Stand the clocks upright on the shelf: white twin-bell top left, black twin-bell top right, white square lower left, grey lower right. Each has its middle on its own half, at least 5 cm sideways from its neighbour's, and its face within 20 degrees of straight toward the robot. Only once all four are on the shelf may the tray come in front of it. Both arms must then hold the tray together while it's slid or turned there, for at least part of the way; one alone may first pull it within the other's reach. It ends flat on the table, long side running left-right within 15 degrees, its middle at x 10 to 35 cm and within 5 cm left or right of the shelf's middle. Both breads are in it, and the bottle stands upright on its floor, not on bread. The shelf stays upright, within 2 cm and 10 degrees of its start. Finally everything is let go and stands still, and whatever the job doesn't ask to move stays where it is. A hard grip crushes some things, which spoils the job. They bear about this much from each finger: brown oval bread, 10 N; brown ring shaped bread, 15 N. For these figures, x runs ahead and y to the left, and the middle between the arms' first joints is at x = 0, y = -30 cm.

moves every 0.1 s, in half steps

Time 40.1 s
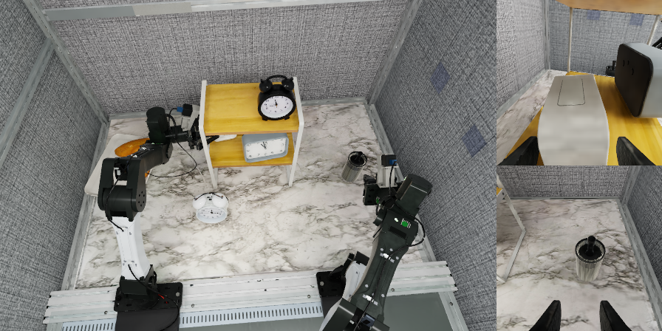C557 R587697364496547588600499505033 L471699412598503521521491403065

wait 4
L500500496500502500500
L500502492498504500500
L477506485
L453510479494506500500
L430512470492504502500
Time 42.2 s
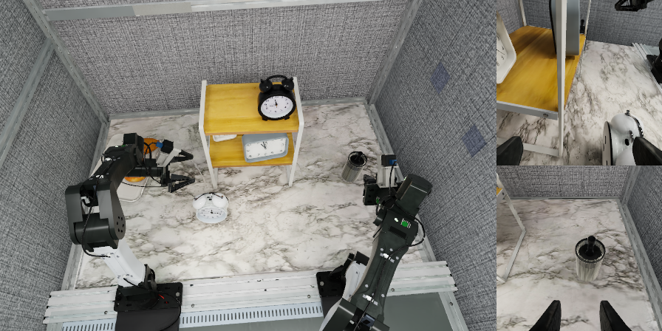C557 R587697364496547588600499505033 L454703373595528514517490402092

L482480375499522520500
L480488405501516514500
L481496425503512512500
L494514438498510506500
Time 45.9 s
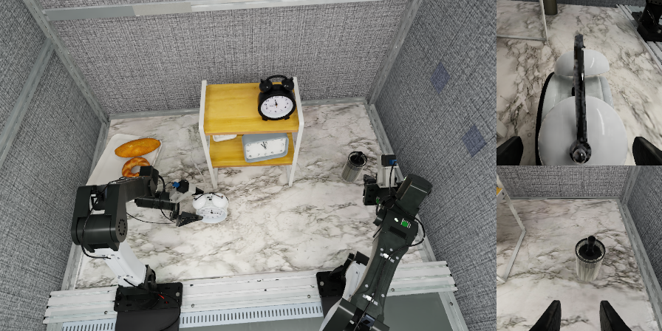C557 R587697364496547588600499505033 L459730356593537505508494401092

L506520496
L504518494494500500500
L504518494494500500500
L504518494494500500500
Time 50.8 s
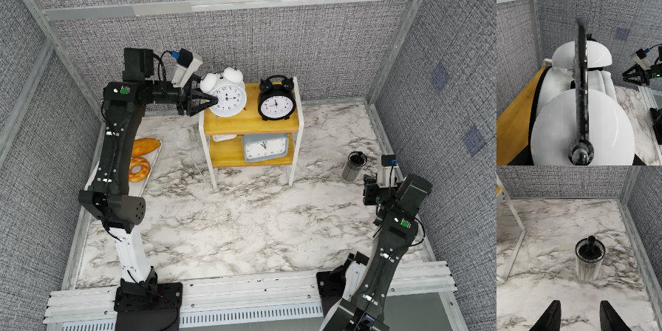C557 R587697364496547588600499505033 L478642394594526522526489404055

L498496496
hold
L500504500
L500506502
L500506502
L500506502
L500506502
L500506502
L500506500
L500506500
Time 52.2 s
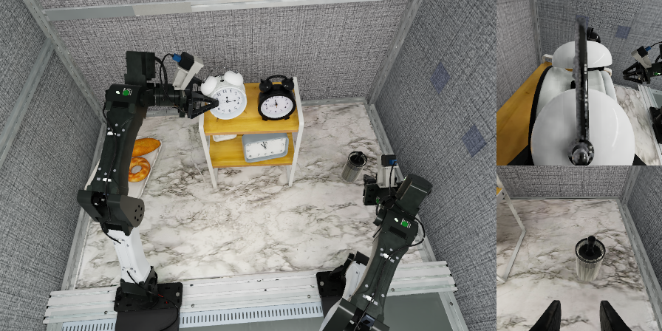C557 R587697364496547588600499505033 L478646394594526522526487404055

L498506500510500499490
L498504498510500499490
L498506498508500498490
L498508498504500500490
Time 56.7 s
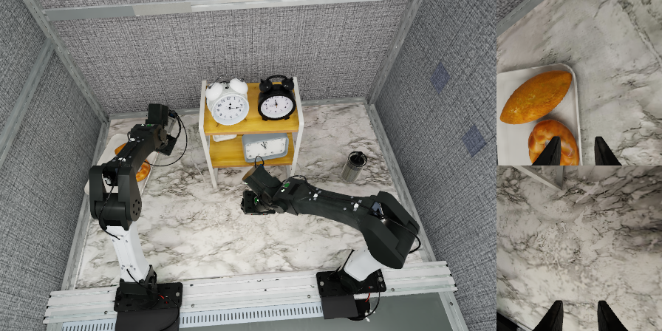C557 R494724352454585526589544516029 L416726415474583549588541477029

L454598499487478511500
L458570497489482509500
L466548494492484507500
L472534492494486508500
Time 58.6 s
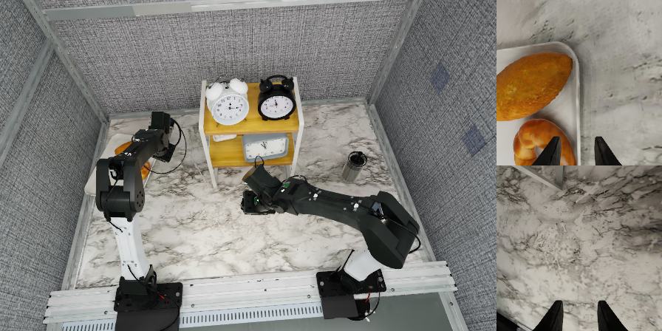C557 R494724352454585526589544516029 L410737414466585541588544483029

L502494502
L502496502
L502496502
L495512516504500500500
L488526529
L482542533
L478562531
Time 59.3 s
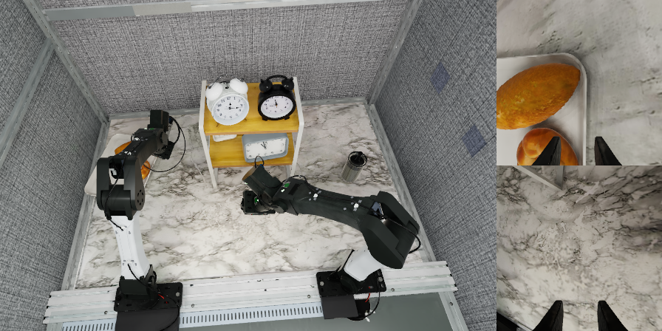C557 R494724352454585526589543516029 L408738418466583543589544485029

L481568519
L487560515
L493544514498502500492
L495532512500502500492
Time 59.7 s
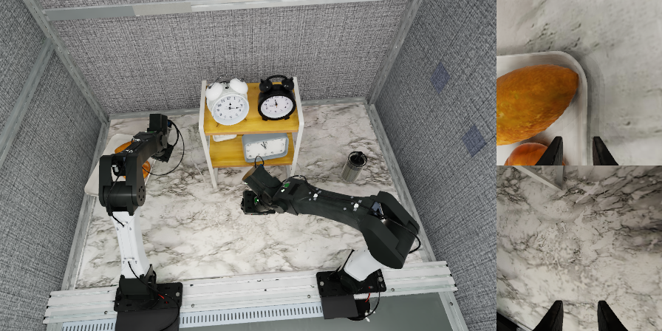C557 R494724352454585526589543516029 L406744419465584542589544485024

L496530508500502500490
L496532504498502500494
L496532500
L498534498
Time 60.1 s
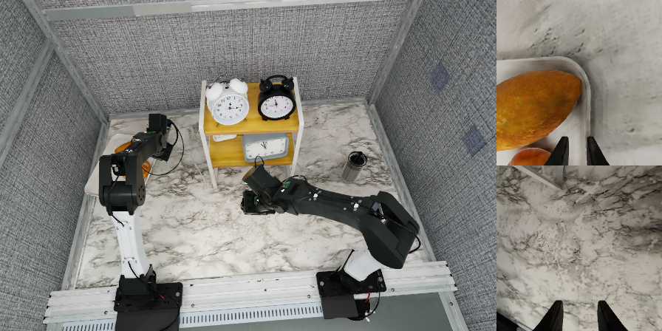C557 R494724352454585526589544516029 L405745421465583543589544486016

L498532496494500500485
L500532496494500500485
L500530496
L500530498
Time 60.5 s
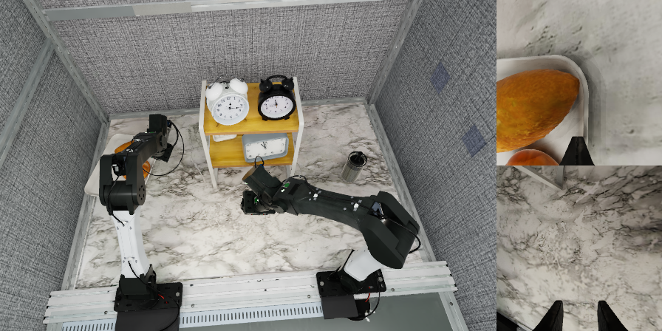C557 R494724352454585526589544516029 L405746420465584542588544485000

L500524498
L502520496
L506502494
L506486496498504498500
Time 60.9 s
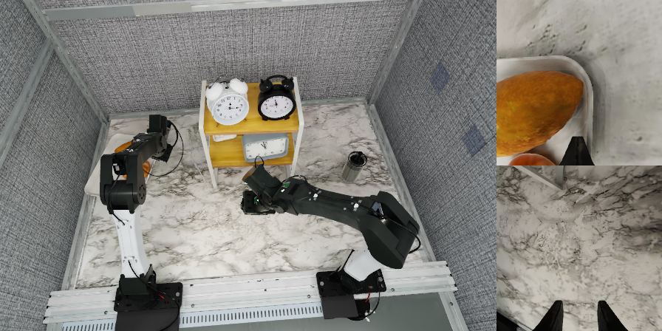C557 R494724352454585526589544516029 L404747421464583542588545486000

L510484495
L512484495502506498500
L521484485502510498500
L526484476504514498500
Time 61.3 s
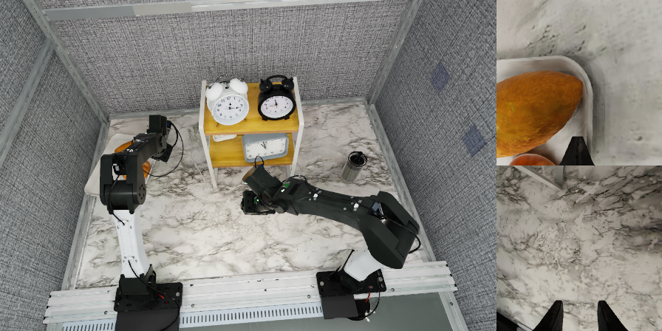C557 R494724352454585526589544516029 L404747421464583542588545485000

L539484456502520498500
L550484441500524496500
L563486428498528496500
L573488420498532496500
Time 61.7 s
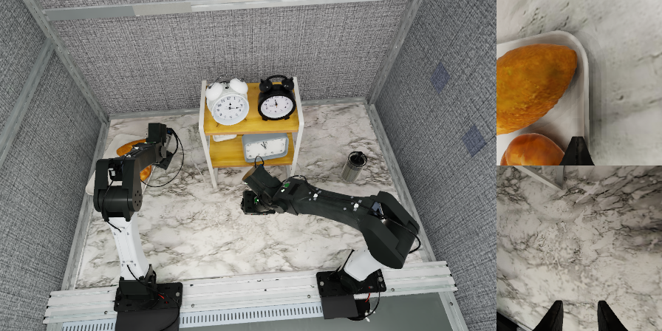C557 R494724352454585526589544516029 L407746412466582546586547479000

L577492417496534496500
L575496414496536496500
L571500412494534496500
L559490419500532496500
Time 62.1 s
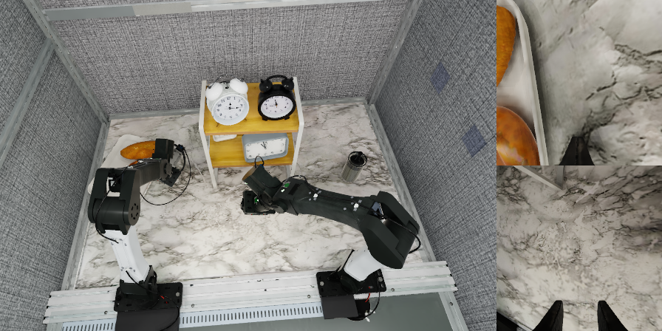C557 R494724352454585526589544516029 L417749397475586545582543463000

L550470433508530498500
L548470433510528499500
L546470435510528499500
L546474435510528499500
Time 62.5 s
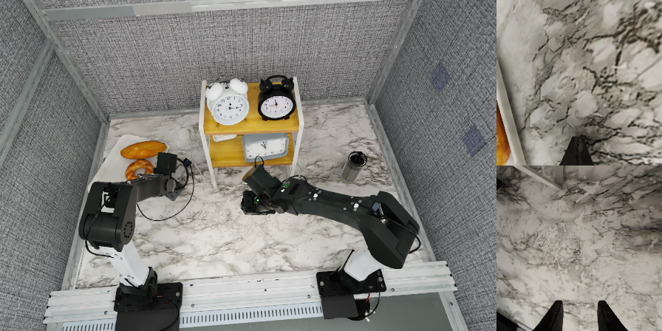C557 R494724352454585526589544516029 L423749384482586547576542451000

L544476433508528498500
L544478431508528498500
L543480426508530498500
L541482424506528498500
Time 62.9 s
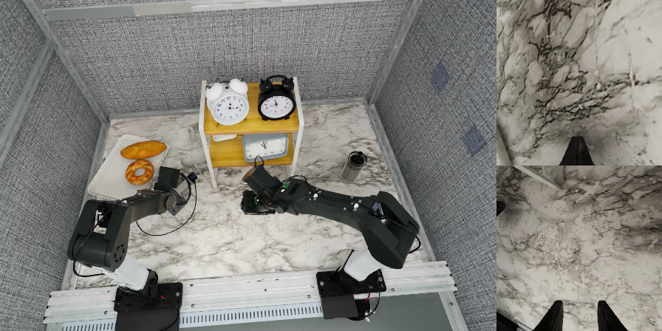C557 R494724352454585526589544516029 L429748371489586549569542441000

L541484424506528498500
L541486424504528498500
L537492418502526498500
L533496414500526500500
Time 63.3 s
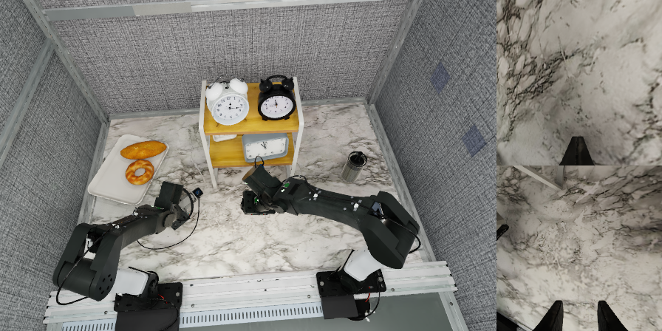C557 R494724352454585526589544516029 L435747359497586551561543433000

L531500412498526500500
L531500412498524502500
L531502414498524502500
L527502414498522502500
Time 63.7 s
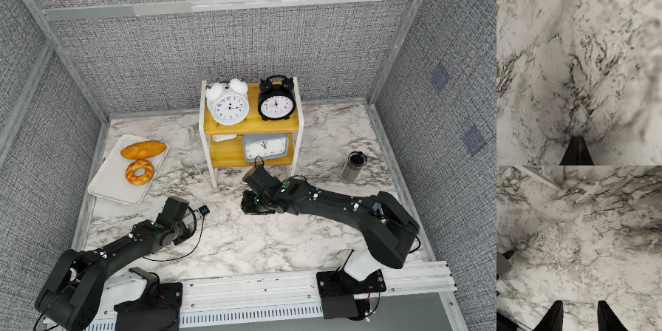C557 R494724352454585526589544516029 L442747347505586551549542424000

L525504417500516500500
L523502421500514500500
L529502426502514500500
L532500432504512498500
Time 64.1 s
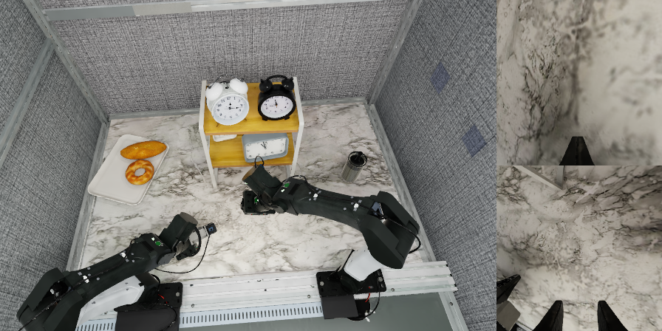C557 R494724352454585526589544516029 L450746335514585550537543418000

L540500436504512496500
L544500441504512494500
L549500447504512496500
L555498451504514496500
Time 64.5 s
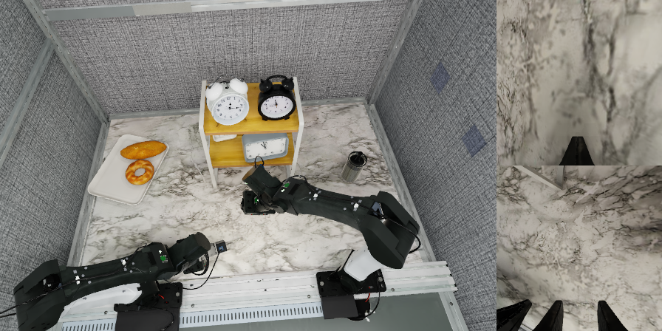C557 R494724352454585526589544516029 L460746324523585548524543413000

R494494506504502504500 L556496461504510496500
R487488513505504508500 L562488474504508494500
R482508505506502506500 L563480488507504490500
R476528497504502506500 L560476496507502486500
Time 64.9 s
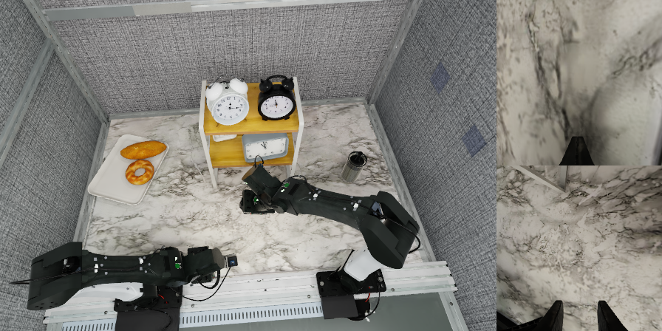C557 R493725353452584527588545516029 L467748317523587544514542410000

R481554491500502500500 L542484499507500488500
R487568489498502496500 L528490500507498490500
R490544499 L518490503506498492500
R492518507 L514486507506496492500
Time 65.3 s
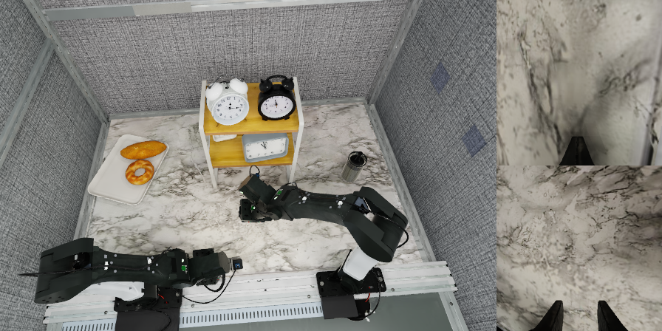C557 R492735350455586523589542516029 L470749316524587543512542410000

R491496511506504504500 L511484509507496490500
R493492510506504504500 L511482509507496490500
R496494508506504502500 L511484509506496492500
R496494508506504502500 L510484507506496492500
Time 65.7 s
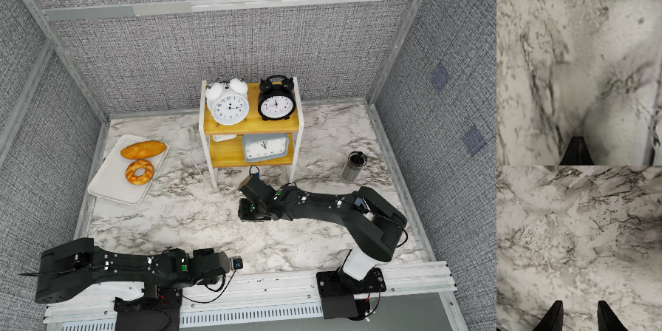C557 R491734350455586525589543516029 L471749317524586544513542410000

R496496506 L510484507504496492500
R498498504 L508488504504498494500
L506490502
L502496502
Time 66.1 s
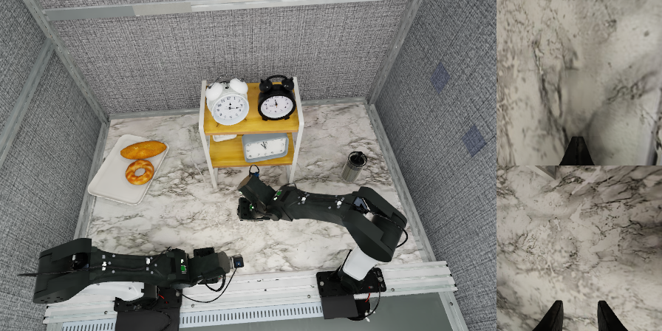C557 R491734351454585527589543515029 L472747317526585546515544411000

hold
hold
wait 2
L482492503498498506528
L463484508495494512528
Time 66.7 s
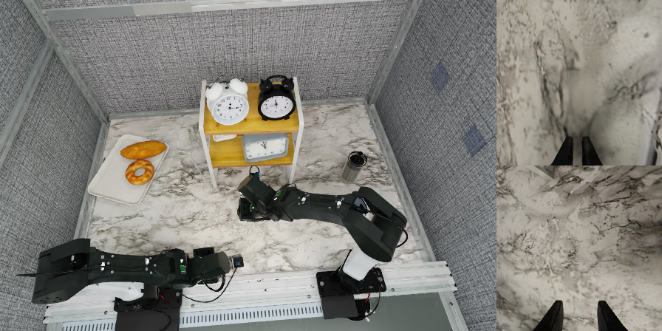C557 R491734351454585527589543515029 L472746318526584547516544412019

L444478529495484514519
L429484546493474514500
L410494561491464517500
L404500564487460517500
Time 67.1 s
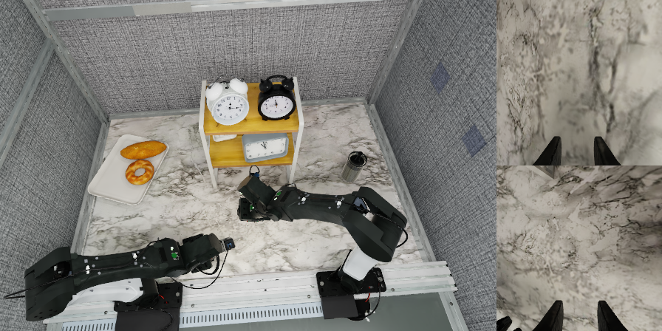C557 R491734351454585527589543515029 L464742326517585550530544415028

L408494568485456517500
L416486571485456513500
L425480576485456511500
L429478578485456511500
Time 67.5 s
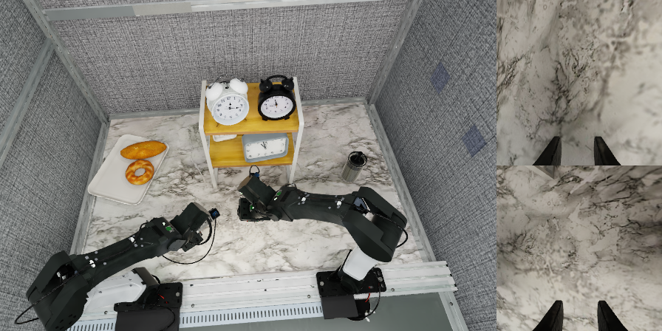C557 R491734351454585527589543515029 L448737342495587549555543429028

L433478582483458509500
L437478586484460507500
L434484592484462507500
L434488594484462505500
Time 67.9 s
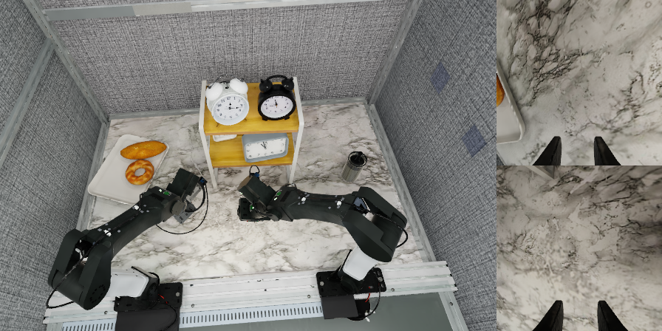C557 R491734351454585527589543515029 L437731360481588543571543444028

L434498594482464507500
L434502596482464507500
L436508598482466507500
L438510600480464507500
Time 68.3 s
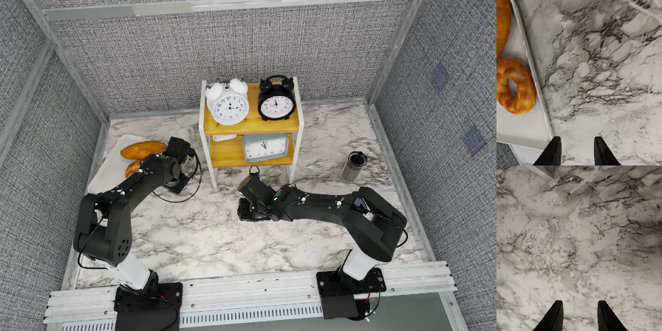C557 R491734351454585527589543515029 L428729380471589534580542458028

L443514607482466507500
L449518613484468507500
L457526606490474505500
L460532598492478505500
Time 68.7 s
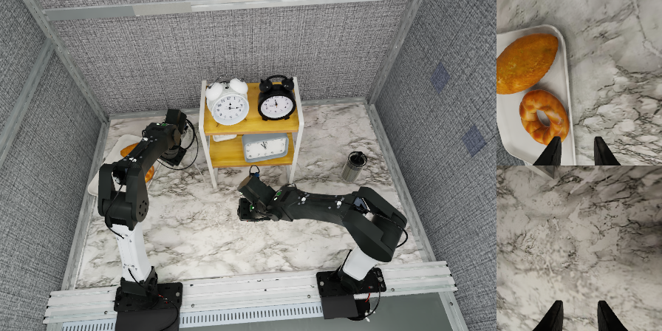C557 R491734351454585527589543515029 L422728404465589530585544471028

L462546564490482503500
L463556540488486503500
L472554504484490503500
L481542489484494503500
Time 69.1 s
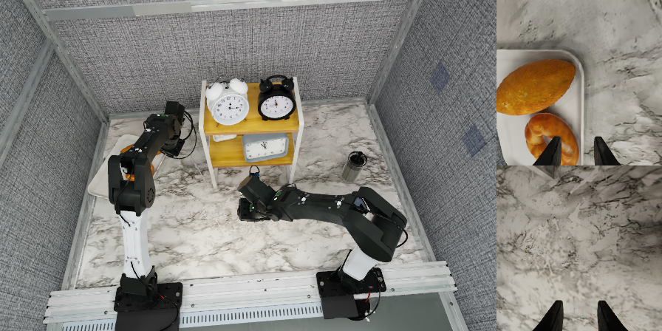C557 R491734351454585527589543515029 L418733413462589527586544476028

L489530485488496501500
L491522485490498501500
L491522487490498501500
L491522487490498501500
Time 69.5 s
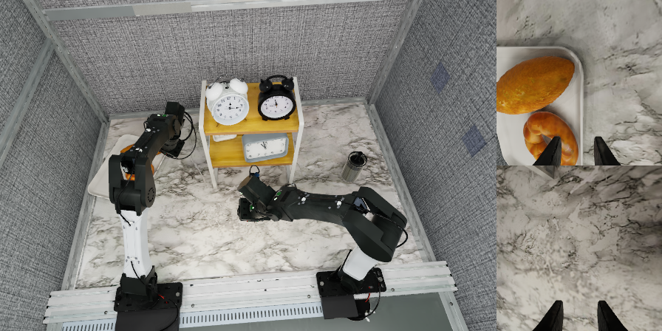C557 R491734351454585527589543515029 L418733413462589526586544475028

L493522490492498502500
L493518492494498500500
L494512494
L498504496
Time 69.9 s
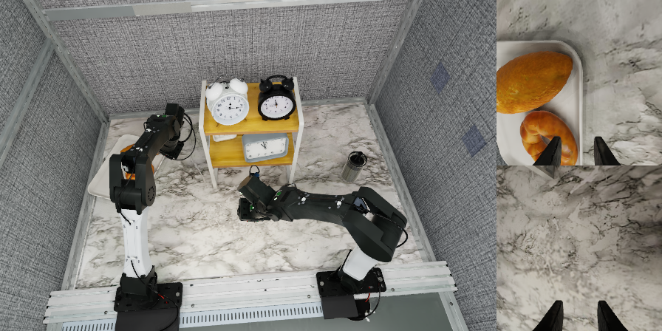C557 R491734351454585527589543515029 L416735412461589523586544475028

L500504496
L502504496
L502504496
L502504496
L502504498
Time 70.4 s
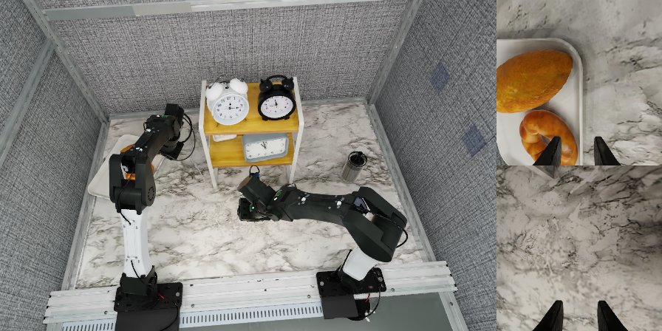C557 R491734351454585527589543515029 L416736412461589523586544475028

hold
hold
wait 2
L495518512504500500500
L489536523506500500500
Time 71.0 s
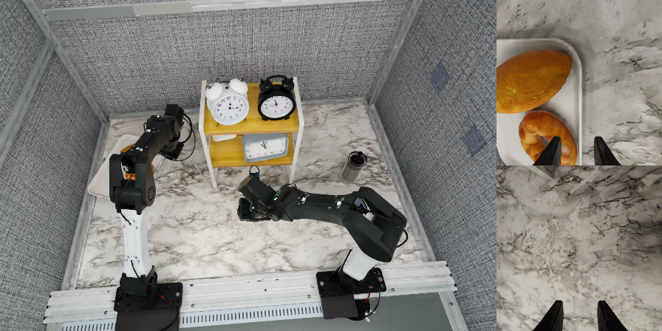C557 R491734351454585527589543515029 L416737412461589523586544475028

L481550521
L473560518500500500500
L475550513
L481538513
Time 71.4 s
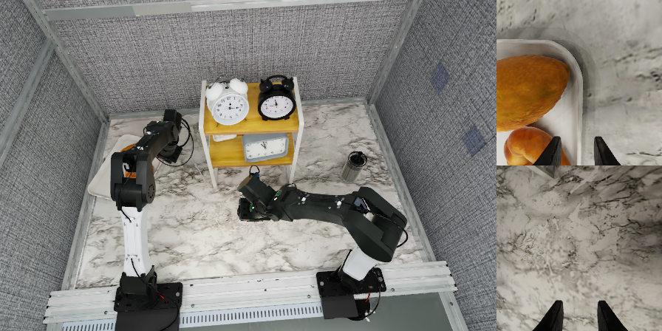C557 R491734351454585527589543515029 L412745413461589522587544477028

L491524511500504500492
L495518510500504500492
L496518508500504500490
L494520504498504500494
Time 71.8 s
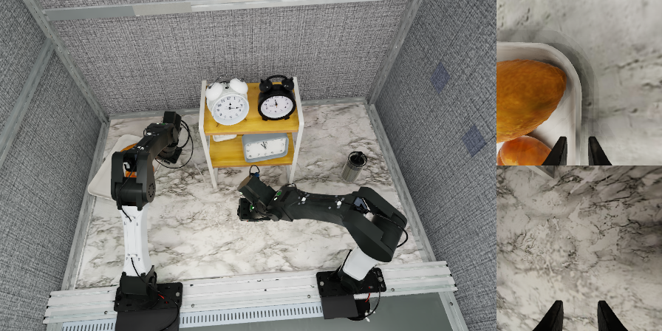C557 R491734351454585527589543515029 L412747414461589522587544477019

L494516502
L494512502
L496510502498504502485
L498508502498504502485
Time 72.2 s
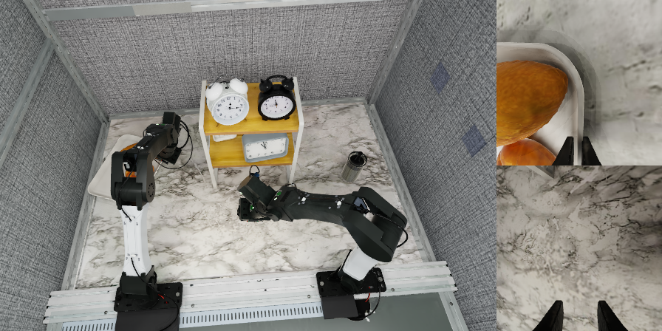C557 R491734351454585527589543515029 L411748414461589523587544477008

L500508500498504500494
L500508500498502498494
L500508500498502498494
L500494500
L500482500
L500482500
L500482500
L500482500
L500482500
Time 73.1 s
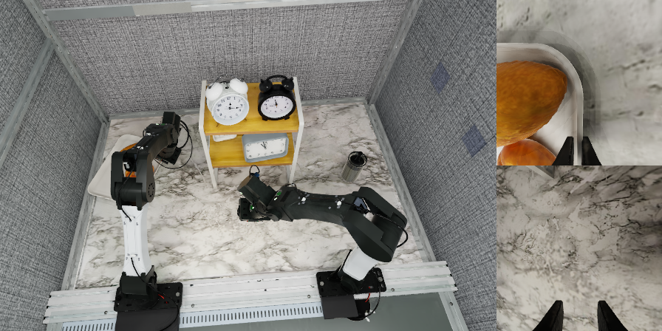C557 R491734351454585527589543515029 L411748414461589522587544476008

L500484502
L500486502
L500490502
L502492502
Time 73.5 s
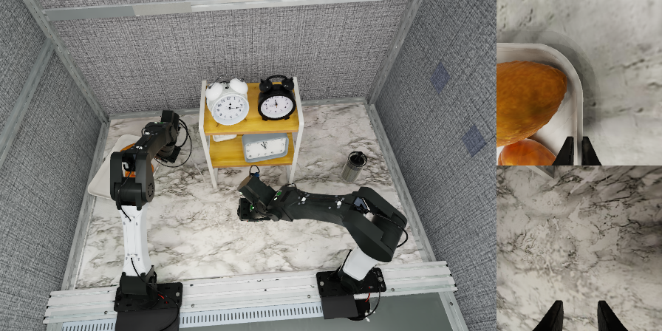C557 R491734351454585527589543515029 L411747414462590522587542476008

L500492502
L500492502
L500494502
L500494502
L500494502
L498494502
L498494502
L498494502
L498494502
L500492504504502502494
L504492506506504502494
L510492495508508502494
L517492485508512500494
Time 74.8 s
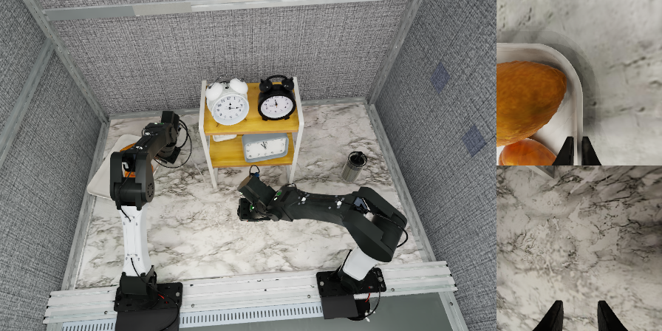C557 R491734351454585527589543515029 L411747414461589523586544474008

L530490466508516500494
L543486455508518496494
L552488439506522496494
L556490433506522494494
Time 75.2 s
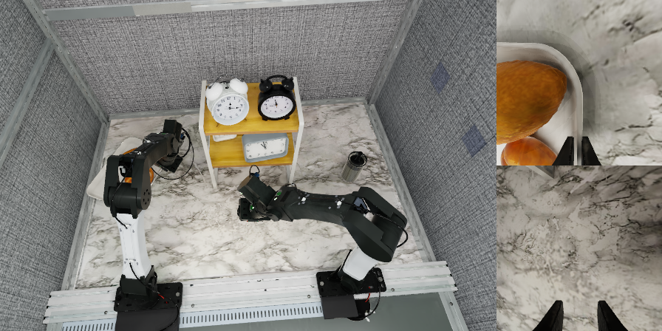C557 R491734351454585527589543515029 L414747404462589526582546465007

L556494429506524494494
L554498429504524494494
L552500429504524492494
L553502427504524492494
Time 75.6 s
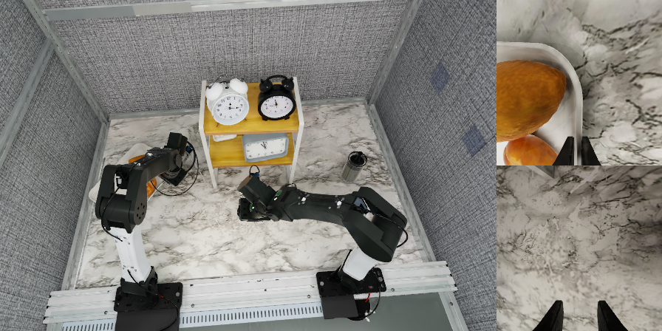C557 R491734351454585527589543515029 L420746392464588531576547455007

L553504423503524490494
L553506421503524490494
L551508421503522490495
L551510419501522490495
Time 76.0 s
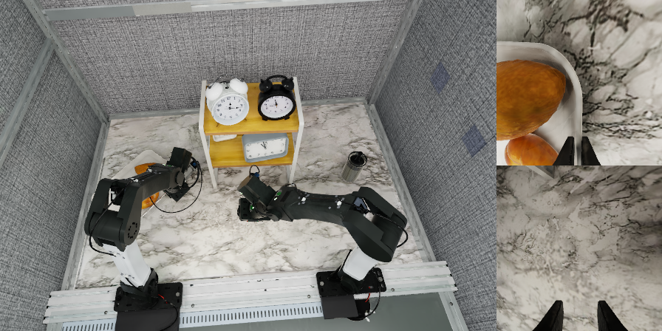C557 R491734351454585527589543515029 L426745379468588535569547445007

L549510417501522490495
L549510415499522490495
L547512413499522488495
L545514413497522490495
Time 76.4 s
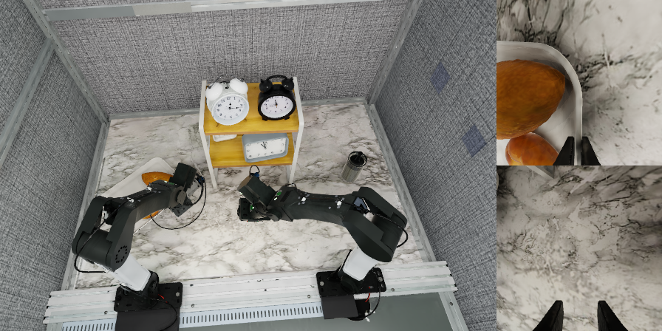C557 R491734351454585527589543515029 L430745368471588538562547437007

L546516411497522490495
L546518411495522490495
L544518407495520490495
L540518406493520490495
